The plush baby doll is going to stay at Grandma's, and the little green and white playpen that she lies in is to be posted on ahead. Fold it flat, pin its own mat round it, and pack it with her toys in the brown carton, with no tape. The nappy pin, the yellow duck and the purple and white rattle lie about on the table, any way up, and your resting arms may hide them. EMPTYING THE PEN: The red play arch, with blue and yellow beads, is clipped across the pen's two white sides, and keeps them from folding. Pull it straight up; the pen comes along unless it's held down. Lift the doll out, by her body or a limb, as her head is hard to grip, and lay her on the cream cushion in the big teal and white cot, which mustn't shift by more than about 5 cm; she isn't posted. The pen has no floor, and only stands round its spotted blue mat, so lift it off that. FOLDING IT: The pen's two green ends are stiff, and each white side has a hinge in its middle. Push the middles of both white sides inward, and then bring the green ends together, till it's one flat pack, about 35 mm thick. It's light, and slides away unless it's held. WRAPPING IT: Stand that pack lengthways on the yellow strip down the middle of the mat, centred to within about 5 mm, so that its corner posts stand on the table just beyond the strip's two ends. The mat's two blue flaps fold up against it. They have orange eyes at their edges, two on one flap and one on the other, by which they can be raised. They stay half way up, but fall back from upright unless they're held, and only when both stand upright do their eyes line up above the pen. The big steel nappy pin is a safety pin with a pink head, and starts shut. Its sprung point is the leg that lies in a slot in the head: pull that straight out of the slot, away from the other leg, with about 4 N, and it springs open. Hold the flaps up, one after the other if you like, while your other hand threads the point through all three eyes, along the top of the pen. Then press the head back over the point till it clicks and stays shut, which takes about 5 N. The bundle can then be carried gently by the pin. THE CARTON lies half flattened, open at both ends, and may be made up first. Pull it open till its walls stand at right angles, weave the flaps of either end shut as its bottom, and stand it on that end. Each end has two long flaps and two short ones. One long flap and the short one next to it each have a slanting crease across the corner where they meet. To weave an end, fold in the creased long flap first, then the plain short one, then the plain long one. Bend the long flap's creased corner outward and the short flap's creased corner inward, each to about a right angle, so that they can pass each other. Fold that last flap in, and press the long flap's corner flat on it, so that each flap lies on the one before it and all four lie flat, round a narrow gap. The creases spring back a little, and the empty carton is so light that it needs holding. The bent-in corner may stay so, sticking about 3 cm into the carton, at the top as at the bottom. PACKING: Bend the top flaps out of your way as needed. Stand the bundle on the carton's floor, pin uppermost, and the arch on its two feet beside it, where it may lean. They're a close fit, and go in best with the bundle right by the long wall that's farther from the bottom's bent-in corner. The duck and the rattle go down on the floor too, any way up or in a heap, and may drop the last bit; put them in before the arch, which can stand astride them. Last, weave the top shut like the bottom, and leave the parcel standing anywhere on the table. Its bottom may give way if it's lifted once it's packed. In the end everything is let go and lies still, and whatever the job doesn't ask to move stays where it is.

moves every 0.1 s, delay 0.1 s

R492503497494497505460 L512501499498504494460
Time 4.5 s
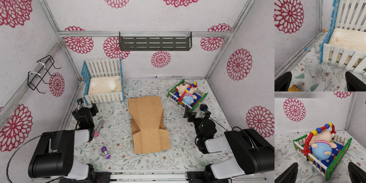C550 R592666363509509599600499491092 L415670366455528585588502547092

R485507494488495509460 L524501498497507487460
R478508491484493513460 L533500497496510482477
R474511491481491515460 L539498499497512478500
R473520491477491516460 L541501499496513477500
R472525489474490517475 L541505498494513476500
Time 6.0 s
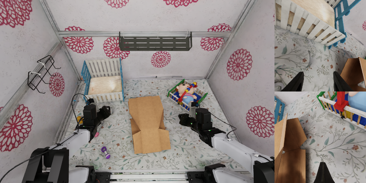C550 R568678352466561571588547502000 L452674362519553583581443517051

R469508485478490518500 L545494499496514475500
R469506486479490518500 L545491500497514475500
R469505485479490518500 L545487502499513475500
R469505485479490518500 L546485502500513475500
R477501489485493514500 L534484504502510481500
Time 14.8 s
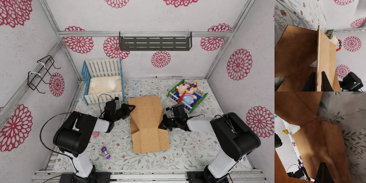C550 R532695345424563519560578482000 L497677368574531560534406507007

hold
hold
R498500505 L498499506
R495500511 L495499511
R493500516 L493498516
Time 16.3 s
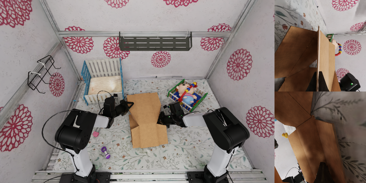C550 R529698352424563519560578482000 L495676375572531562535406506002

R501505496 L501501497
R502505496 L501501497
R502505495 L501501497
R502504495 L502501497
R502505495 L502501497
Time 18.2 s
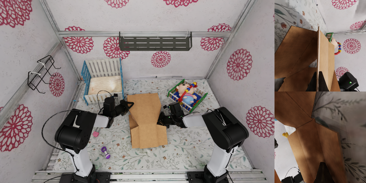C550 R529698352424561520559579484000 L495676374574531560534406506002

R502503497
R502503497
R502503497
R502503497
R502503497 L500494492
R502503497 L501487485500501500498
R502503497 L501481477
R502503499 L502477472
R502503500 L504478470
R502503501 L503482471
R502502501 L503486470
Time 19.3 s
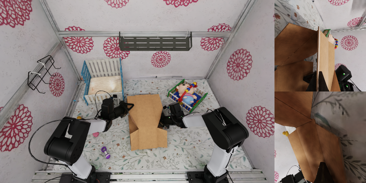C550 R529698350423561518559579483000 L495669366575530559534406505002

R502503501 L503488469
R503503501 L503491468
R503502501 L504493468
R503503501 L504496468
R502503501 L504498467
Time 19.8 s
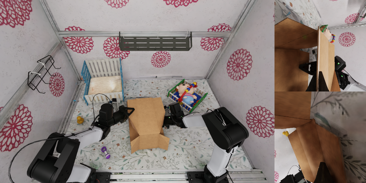C550 R529698350423561518559579483000 L497664354575530559534406505002

R502502501 L502501477
R502502501 L502504479
R502503501 L501505482
R502502501 L502505480
R502502501 L501505484
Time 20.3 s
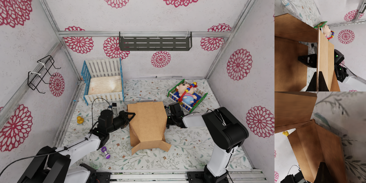C550 R529698350423561518559579483000 L498662345575529559533406505002

R502502501 L500505490
R502502501 L500505495
R502502501 L499505497
R502502501 L499505497
R502502501 L499505501
R502502501 L499505504
R502502501 L498504506
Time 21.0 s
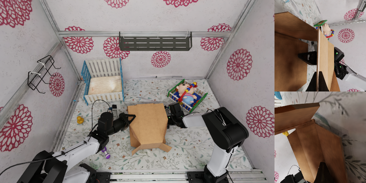C550 R529698350423561518559579483000 L499662343575529559533406505002

R502502501 L498504509
R502502501 L498504511
L498504511
L498504509
L498504506
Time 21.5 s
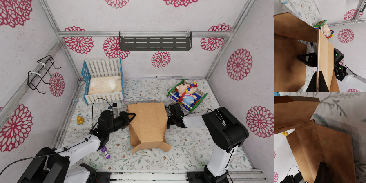C550 R529698351423562518559579483000 L499662345575529559533406504002

L498505504
L498505503
L498505503
L498505503
L498505503
L498505503
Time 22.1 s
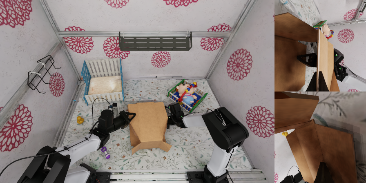C550 R529698351423562518559579483000 L499662346576529559533406504002

L498505503
L498504502
L498504502
L497504501
L497504501
R509484500503498499500 L498504501
R517467501505497499500 L498504501
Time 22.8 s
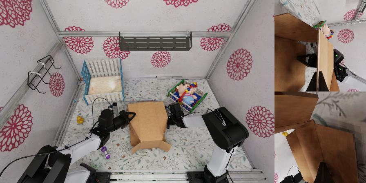C550 R529699351424562518560579483000 L499662346576529559533406504002

R524449501508495499500 L498504501
R525435504510493501500 L498501501
R519422506515489503500 L498499501
R515414507518486504500 L498499501
R513411503520484504500 L498500501
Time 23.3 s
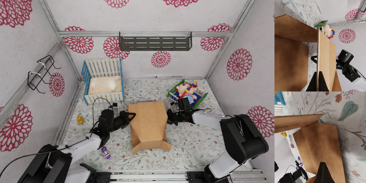C550 R541686351430568521567573486000 L499663346575530558534406505002

R513411500520482504500 L498500501
R513411498520482504500 L498500501
R513410497520481505500 L498499502
R513410494520481505500 L498499501
R513409493521481505500 L498500501
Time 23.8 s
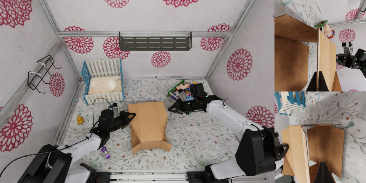C550 R551660355430568523571570508000 L499663346575530558534406505002

R505430491517485506500 L498499501
R503434490516485506500 L498499501
R502436490516485506500
R490452494518486506500
R478478497517487507500
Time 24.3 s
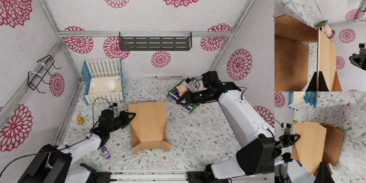C550 R558640354429567523571566527000 L499663346575530558534406505002

R467505494514488507500
R462509498516489507500
R462502505521491507500
R463496510523492508500
R462495513523493508500
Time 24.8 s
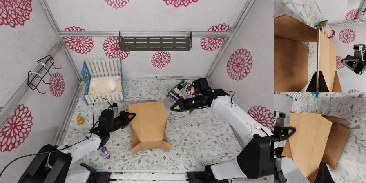C550 R549653349428568516568564536000 L499663346575530558534406505002

R462497514522494508500
R472490514520495509500
R481484514517496510500
R490480514515498510500
R493481512512498509500
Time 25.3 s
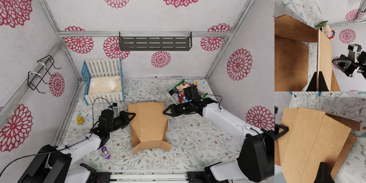C550 R541662349428566519566559546000 L499663346575531559534406505002

R496489510511497509500
R499494510510497508500
R497500509510497508500
R492503509509496508500
R485505509509496509500
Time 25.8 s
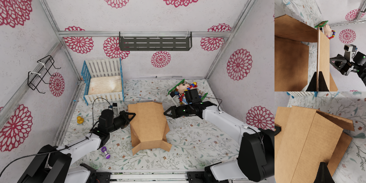C550 R543668350428566522567558547000 L498663346575531559534406505002

R481505509509496509500
R477499509509496509500
R473492509510496509500
R472485511510496509500
R477480511510496510500
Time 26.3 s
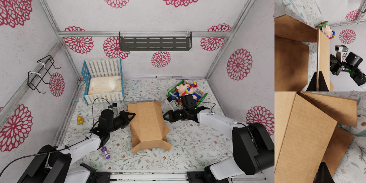C550 R541678349429567522568557546000 L498663346574531559534406506002

R476478510509496510500
R475477508509495510500 L502500498
R473477506509495510500 L502500498
R472477505509494511500 L501500499
R472475505509494512500
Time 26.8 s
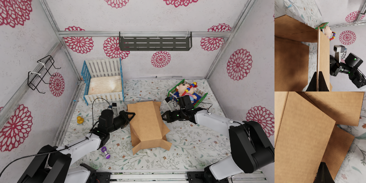C550 R539680350431568524570555545000 L498663347573531560535406506002

R471474505508494512500
R473472506509494512500 L502500498
R475471506509493512500 L502500498
R477469506509493513500 L502500498
R477469506509493513500 L502500499
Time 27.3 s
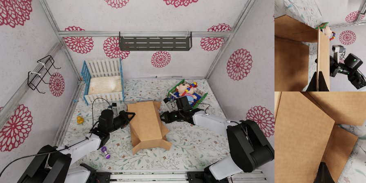C550 R537682350432569524571555544000 L498663347573531560535406506002

R477469506509493513500
R477469506509493513500
R478469506509492513500
R478469506510492513500
R477469506510492513500
R477469506510492513500
R478469506510492513500
R478469506509492513500
R478469506509492513500
R478469506509492513500
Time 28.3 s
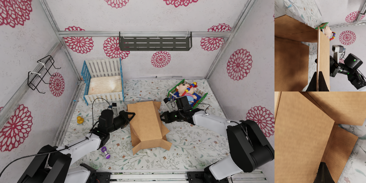C550 R537682350432569524571555544000 L498663347574531560534406506002

R478469506510492513500
R478469506510492513500
R478469505509492513500
R478470505509492512500
R478470505509492512500
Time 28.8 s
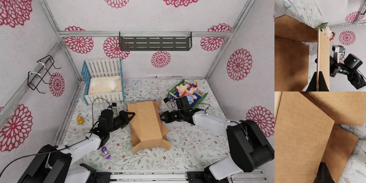C550 R537682350432569525571555544000 L498663347574531560534406506002

R479470505509492512500
R479470505509493512500
R479470505509493512500
R479470505509493512500
R479470505509493512500
R480470505509493512500
R481471506508493512500
R485473506507494511500
R487476506507495509500
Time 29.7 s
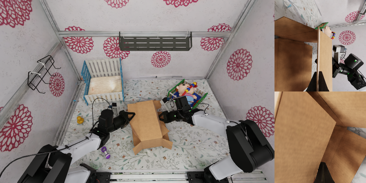C550 R534680350429566524568556547000 L498663347574531560534406506002

R488477506507496509500
R489477507507496508500
R489478506506496508500
R490479505506496507500
R490479506506496507500
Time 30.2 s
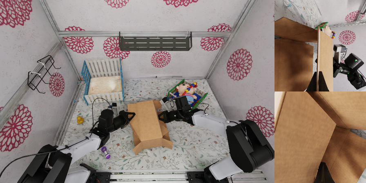C550 R534679350428565524567557548000 L498663347574530560534406506002

R500484507506496507500
R509489509506496507500
R518492511506496507500
R524496512505497506500
R525498512504497504500 L497500502
R522498510502497503500 L497500503
R518497509501496502500 L497500503
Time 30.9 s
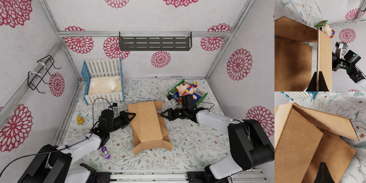C550 R541678354424560526564558551000 L499663346575530558534406505002

R512495507501496502500 L497500503
R510495506501497502500 L497500503
R510497503500497502500 L497500503
R511497504 L497500503
R511496506 L497500503
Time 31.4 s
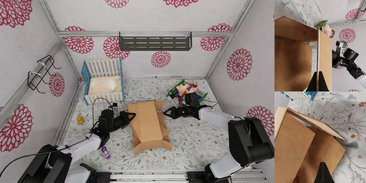C550 R545677357424560525562558553000 L499663346575530558534406505002

R510496505 L497500502
R510496505 L498499502
R509497504 L498500502
R507497503 L498500501
R505497502 L498499501
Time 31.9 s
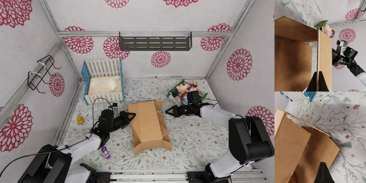C550 R548677359424560525562558553000 L499663346575530558534406505002

R503498501 L498500501
R503498502 L498500501
R503497502 L498499501
R503497502 L498499501
R503497502 L498499501
R503497502 L498500501
R503497502 L498499501
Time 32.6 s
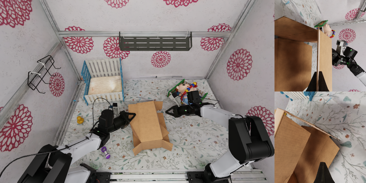C550 R548677358424560524562558553000 L499663346575530558534406505002

R503498502 L498499501
R501498501
hold
hold
hold
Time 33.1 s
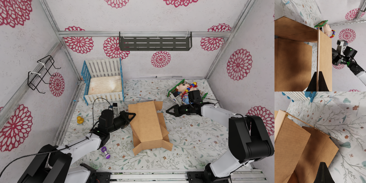C550 R549676359422558524561559553000 L499663346575530558534406505002

hold
hold
hold
hold
hold
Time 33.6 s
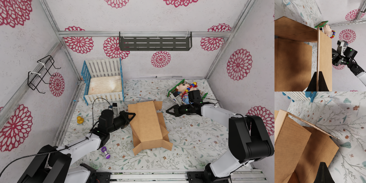C550 R549676359422558524560559554000 L498663346575531559534406505002

hold
R511487512
R522474524
R531462533
R533460530
R521474519496497500500
R510486512494496500500
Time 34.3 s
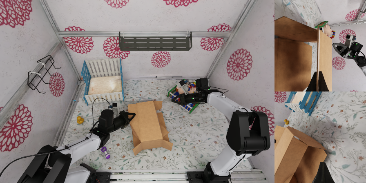C550 R559662374423557529562556555000 L498663346575531559534406505002

R491507503492496500500
R477520500493497500500
R467527500495498500500
R463529504497499500500
R465531508
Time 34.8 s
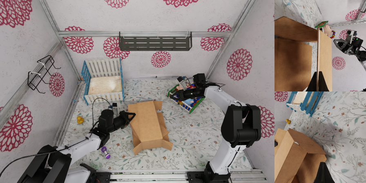C550 R555663378421557523558558556000 L498663346575531559534406505002

R469532512498502499500
R469531514499503498500
R469530514499503498500
R479522507499503498500
R490514499500504498500
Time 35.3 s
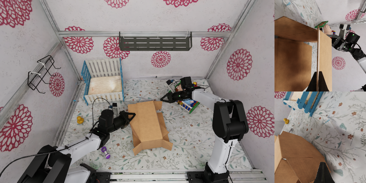C550 R541673380420557519557560557000 L498663346575531559534406505002

R500507494500504498500
R502504490500504498500
R504497484502503499500
R505491479503503499500
R503488475504502499500
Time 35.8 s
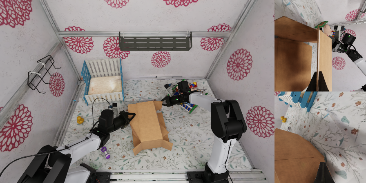C550 R540679376421559518558561554000 L498663346575531559534406505002

R500487474504502499500
R495490474504502499500
R490493473503502499500
R484494477502502499500
R483495483502502500500
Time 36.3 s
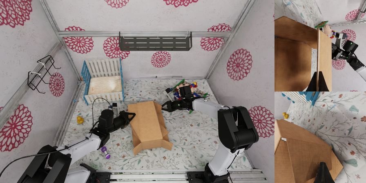C550 R539677366421559519558560555000 L498663346575531559534406505002

R485495488502503500500
R490494493502503500500
R490493494502502500500
R489491494
R488492493503501501500
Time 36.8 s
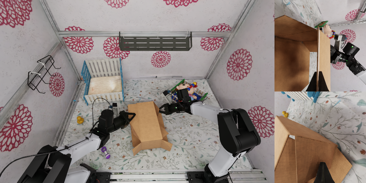C550 R535678362422560520560560553000 L498663346575531559534406506002

R487492493503501501500
R487491493503501501500
R487492494
R490492495
R493492496503501501500
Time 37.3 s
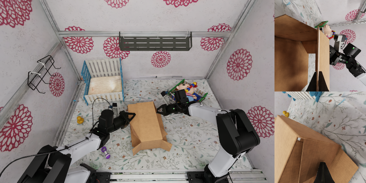C550 R532679361422559520560560554000 L498663346575531559534406506002

R496492496503501501500
R496492496
R496492496
R496492496
R496492496
R496492496
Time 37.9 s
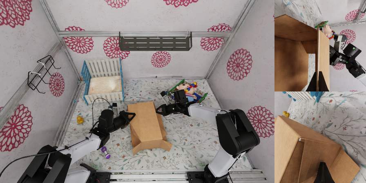C550 R531678361422559521560560553000 L498663346575531559534406506002

R496492496
R497494498
R498496500
hold
hold
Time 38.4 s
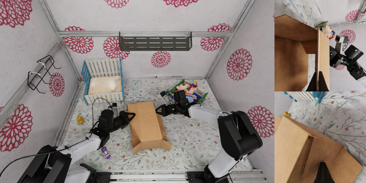C550 R530677360422559522560559554000 L498663346574531559534406506002

hold
R507500494495503503500
R513501487489507506500
R519501481483510508500
R523501481481512510500
R525506484480513510500
R525513483479513510500
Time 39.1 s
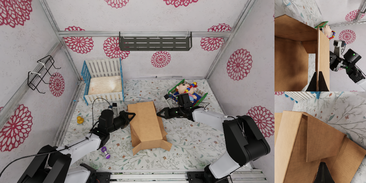C550 R535677354420556521559570540000 L498663346574531559534406506002

R524520482478513510500
R523524482479513511500
R522528484480513511500
R521530486482512511500
R515524492487509509500
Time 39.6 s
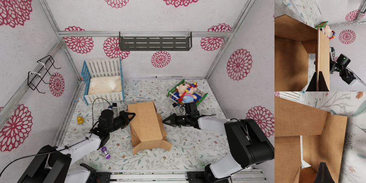C550 R544686345417553520555583510000 L498663346574531559534406506002

R515530492486509508500
R516534490485509508500
R516532491486508507500
R510522494490506505500
R502510499495503503500
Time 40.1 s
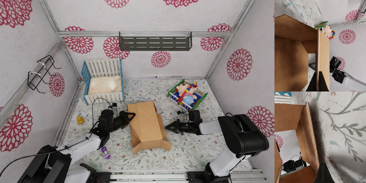C550 R550697340415549521548587490000 L498663346574531559534406506002

R498504501498502502500
R498506500498501501500
R497508497497501501500
R497509496496501500500
R494510495495501500500
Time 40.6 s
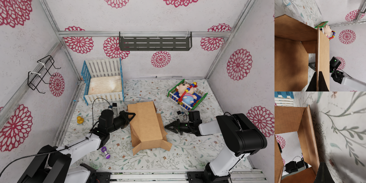C550 R549696341415547523546588490000 L498663346574531559534406506002

R491510496495501500500
R489511496496502499500
R489512497496502499500
R486511496496502499500 L500502500
R484511495495501499500 L500504499
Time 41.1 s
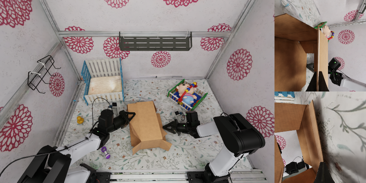C550 R545696341414546523545589490000 L498662347574529560533406505002

R483511494495500499500 L501506499
R487511496495502499500 L500506499
R494506501496504498500 L500506499
R497500502497504497500 L500506499
R499495502497504497500 L501506499
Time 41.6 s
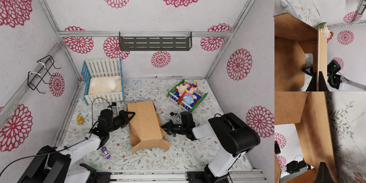C550 R537696338413545520544589490000 L498662347574529560533406505002

R499489503498504497500 L501506499
R496488503498503498500 L500506499
R494490503497503497500 L500506499
R491493503497503497500 L500506499
R489492504497504497500 L500506499
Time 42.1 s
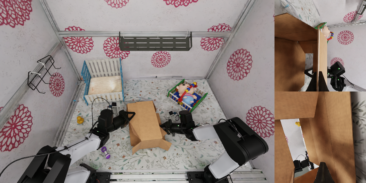C550 R534690337413545519544589490000 L498662347574529560533406505002

R493496505498504497500 L500506499
R499500507498505497500 L500506499
R502502509499504498500 L500504499
R502500508500503498500 L500503499
R501500508500503499500 L500502499
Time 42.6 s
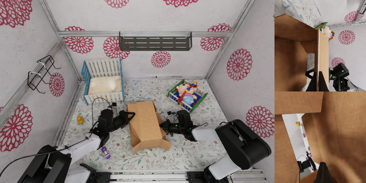C550 R531689336414547519545588487000 L498663347574530560534406505002

R501500508 L500502499
R501500508
R501500508
R501500508
R501500508
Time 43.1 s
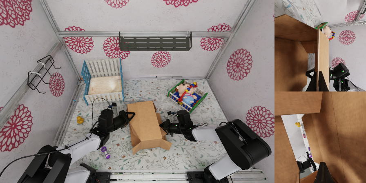C550 R531689336414547520545588486000 L498663347574530560534406505002

R501500506
R501500504
R501501503
R501501503
R501501503
R501501503
R501501502
R501501502
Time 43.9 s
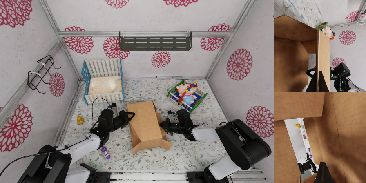C550 R531688337415548521545588486000 L498663347574531560534406506002

R501501502
R501501502
R501501502
R501501502
hold
R515502503500500500526
R529503505500499500526
R533504503500499500519
R532506498500497501500
